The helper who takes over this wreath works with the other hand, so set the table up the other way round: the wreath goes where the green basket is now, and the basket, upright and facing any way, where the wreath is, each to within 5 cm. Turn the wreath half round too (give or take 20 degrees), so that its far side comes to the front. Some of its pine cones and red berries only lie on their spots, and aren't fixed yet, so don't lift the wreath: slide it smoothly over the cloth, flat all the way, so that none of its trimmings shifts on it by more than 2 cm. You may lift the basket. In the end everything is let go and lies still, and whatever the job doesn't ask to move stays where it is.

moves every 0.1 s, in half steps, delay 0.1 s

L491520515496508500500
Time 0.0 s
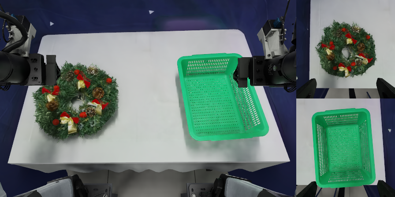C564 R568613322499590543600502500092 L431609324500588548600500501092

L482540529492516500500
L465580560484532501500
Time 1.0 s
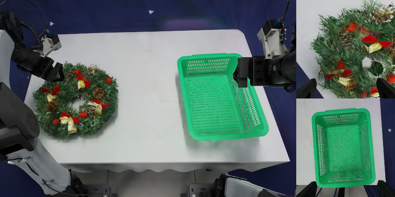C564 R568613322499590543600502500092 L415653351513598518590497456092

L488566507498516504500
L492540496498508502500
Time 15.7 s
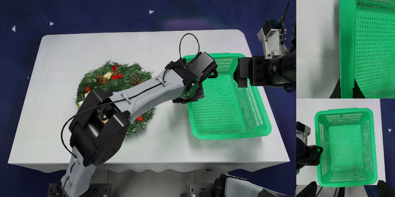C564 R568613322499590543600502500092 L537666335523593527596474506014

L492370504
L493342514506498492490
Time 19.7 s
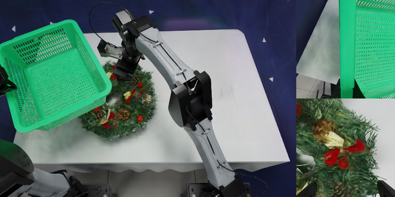C564 R477662361469595508529501596092 L402628323511594533584474548014

R500506502
R500504502
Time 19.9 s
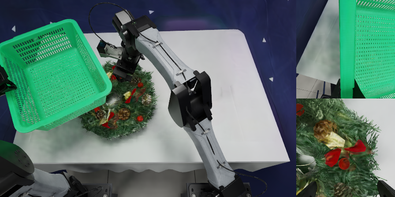C564 R476662361469595508528501596092 L402628323510594533584474548014

R502504500
R502504500
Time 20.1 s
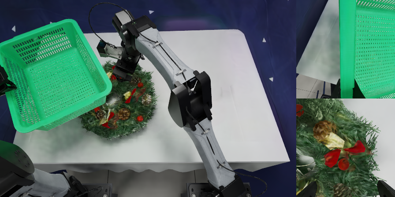C564 R476662361469595508528501596092 L402628323510594533584474548014

R502504498
R504506498
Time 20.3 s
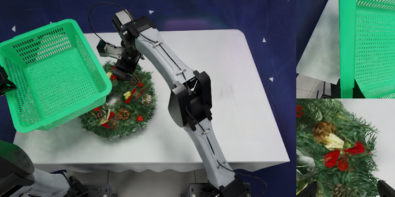C564 R476662361469595508528501596092 L402628323510594533584474548014

R504504498
R504506498
R504504498
R502502498
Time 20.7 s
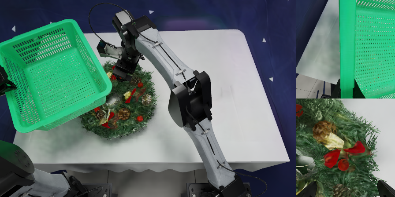C564 R476663361469595508528501596092 L402628323510594533584474548014

hold
R500496502
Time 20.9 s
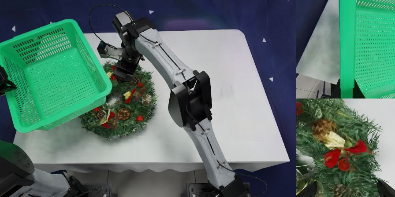C564 R477663360469595507528502596092 L402628323510594533584474548014

R500496502
R500496502
R500496502
R500502504
R502510504
R502528504
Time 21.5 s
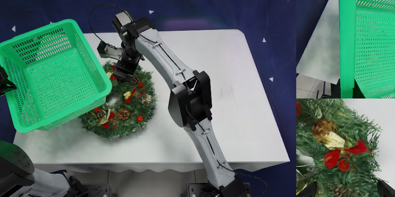C564 R476664361469595508528501596092 L402628323510594533584474548014

R506542500
R506534498
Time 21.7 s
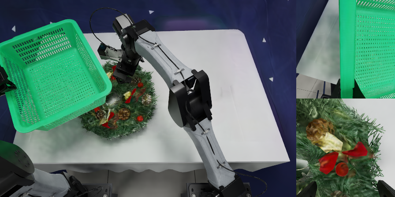C564 R476668361469595507528502596092 L402628323510594533584474548014

R506520498
R506510500
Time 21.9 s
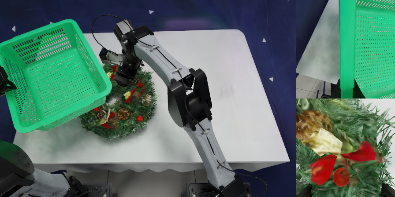C564 R476674361470595506528503596092 L402628323510594533584474548014

R504504500
R504494504
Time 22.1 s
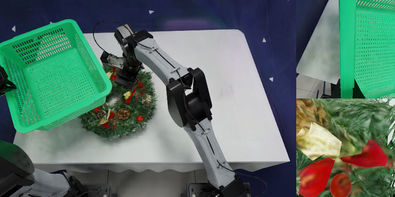C564 R476677361470595506528503596092 L402628323510594533584474548014

R506496502
R508496502
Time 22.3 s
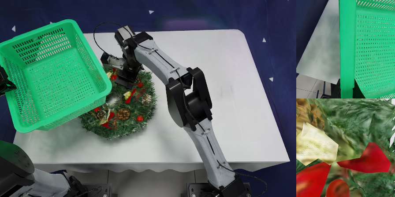C564 R476679361470595507528502596092 L402628323510594533584474548014

R508498500
R508498498
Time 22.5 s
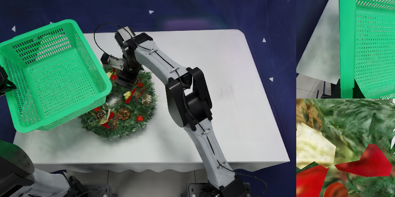C564 R476680362470595508528501596092 L402628323510594533584474548014

R508500498
R508502498
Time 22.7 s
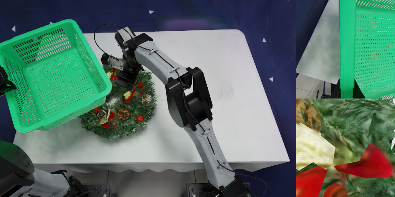C564 R476680362469595508528501596092 L402628323510594533584474548014

R508502498
R508502496
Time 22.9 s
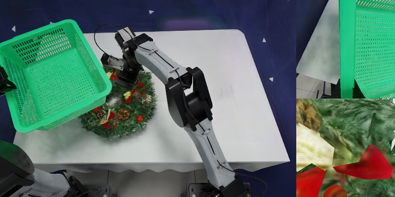C564 R476680362469595508528501596092 L402628323510594533584474548014

R508502496
R508500496
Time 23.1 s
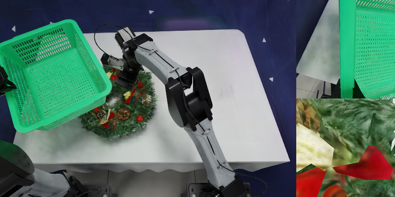C564 R476680362469595509528501596092 L402628323510594533584474548014

R508500496
R508500496
R508500496
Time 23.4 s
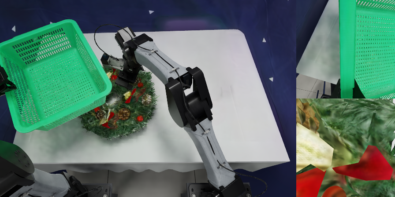C564 R476680362469595509528500596092 L402628323510594533584474548014

R508500496
R508498496
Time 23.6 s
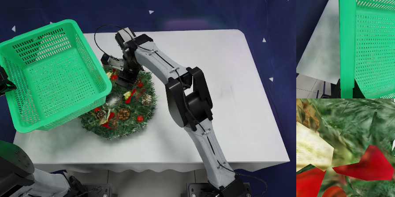C564 R476681362469595509528500596092 L402628323510594533584474548014

R506498498
R504498500
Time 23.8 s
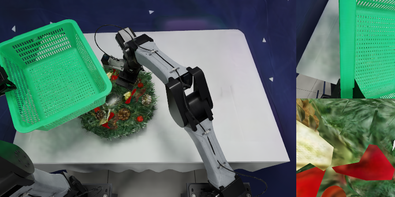C564 R476681362469595508528501596092 L402628323510594533584474548014

R502498502
R502496500
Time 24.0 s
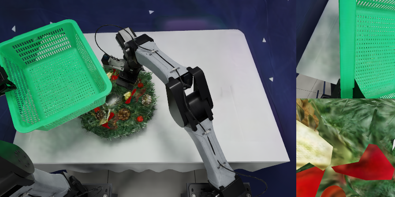C564 R476681362469595508528501596092 L402628323510594533584474548014

R502496502
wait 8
R500496502
R500496502
R500496502
hold
R498496502500500500494
R500496502500500500494
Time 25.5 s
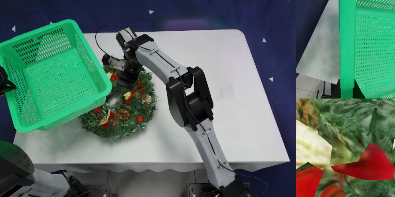C564 R477681362469595508528501596092 L402628323510594533584474548014

R498496502502500500488
R498496504502500500494
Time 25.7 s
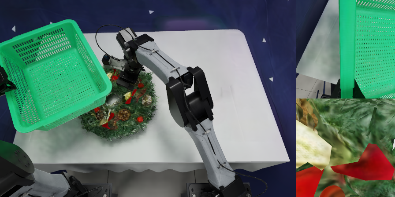C564 R477681362469595507528502596091 L402628323510594533584474548014

R498496502502500500494
R498496502502500500494
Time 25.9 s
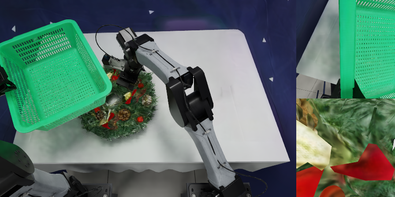C564 R477681362469595507528502596091 L402628323510594533584474548014

R498496502500500500504
R498496502
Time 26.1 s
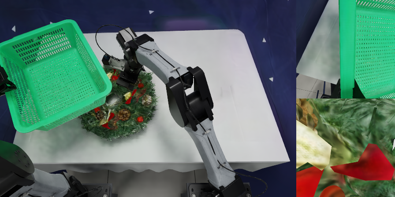C564 R477681362469595507528502596091 L402628323510594533584474548014

R496496504
R494498506
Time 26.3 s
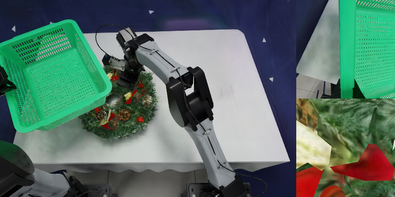C564 R477681361470595507528502596091 L402628323510594533584474548014

R494498506
R494500504
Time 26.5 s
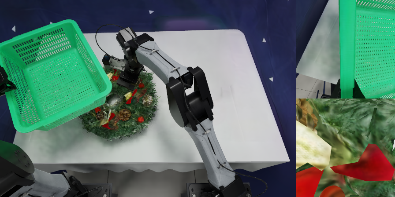C564 R477680361470595507528502596091 L402628323510594533584474548014

R494500502
R494502500
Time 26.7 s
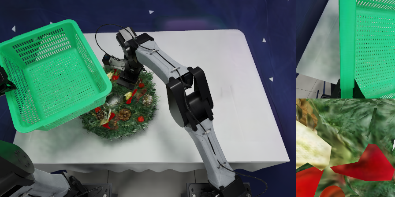C564 R477680362471595508528501596091 L402628323510594533584474548014

R494504500
R494504498
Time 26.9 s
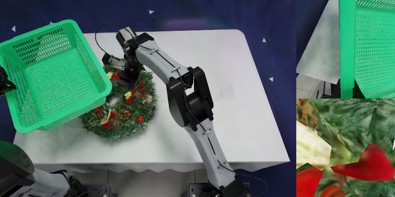C564 R477680362471595508528501596091 L402628323510594533584474548014

R496506498
R498508496
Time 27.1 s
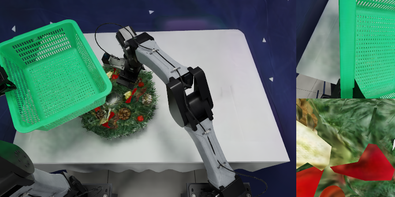C564 R477680362470595508528501596091 L402628323510594533584474548014

R498506496
R498504496
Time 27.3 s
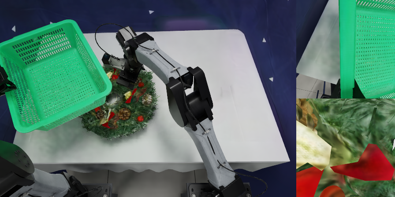C564 R477680362470595508528501596091 L402628323510594533584474548014

R498502498
hold
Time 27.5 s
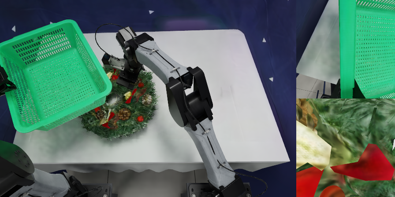C564 R477680362470595507528501596091 L402628323510594533584474548014

hold
hold
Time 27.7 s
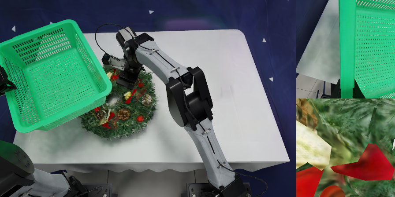C564 R477680362470595507528502596091 L402628323510594533584474548014

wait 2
R506502500502502500500
R512504499502502498500
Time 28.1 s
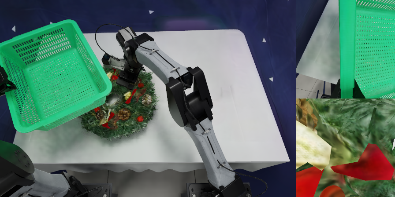C564 R477680362469595507528502596091 L402628323510594533584474548014

R526506495500506496500
R540506490500510494500
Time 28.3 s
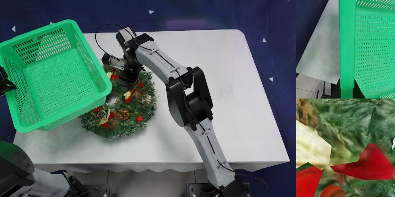C564 R476681362469595508528502596091 L402628323510594533584474548014

R557508489500516492500
R573508486499522488500
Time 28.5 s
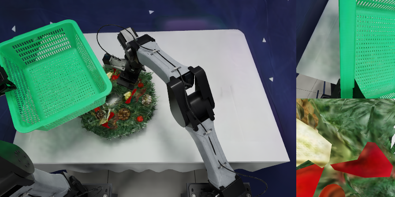C564 R477681362467594508529502596090 L402628323510594533584474548014

R589508485499528486500
R599508485499532486500
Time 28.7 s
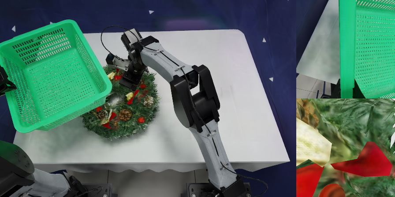C564 R481681361467594510533502594090 L402628323510594533584474548014

R607508482499538484500
R613508480499540484500
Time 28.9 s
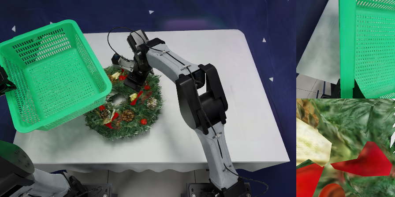C564 R486681360468594512539502592090 L402628323510594533584474548014

R619508478499544484500
R623508475499546484500
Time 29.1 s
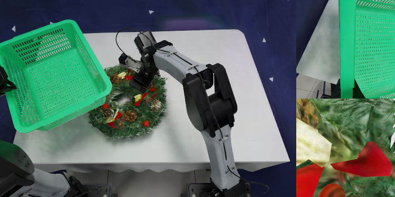C564 R492681359469594514547502589090 L402628323510594533584474548014

R631508471499550486500
R634508467499552484500
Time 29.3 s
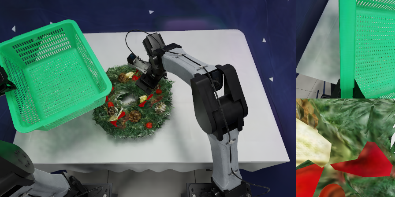C564 R500681358471594517555502583090 L402628323510594533584474548014

R640506460499556484500
R644506456499560484500
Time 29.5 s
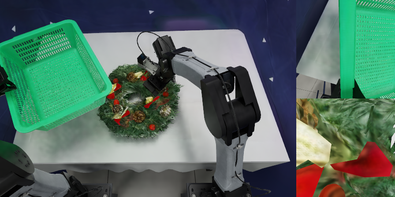C564 R508681356474594520565502576090 L402628323510594533584474548014

R648506452499562486500
R650506450499564486500
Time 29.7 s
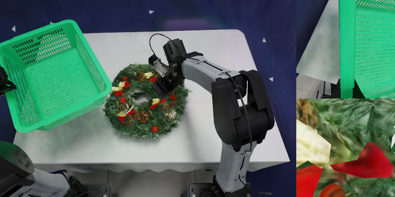C564 R518681353477594523575502567090 L402628323510594533584474548014

R647504446499566486500
R645504442499566484500
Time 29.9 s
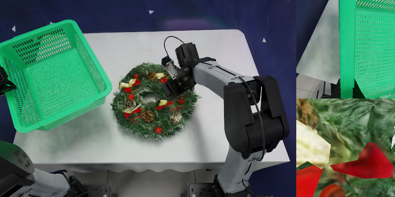C564 R528681350481595526584502554090 L402628323510594533584474548014

R639504438499566486500
R637504437499568486500
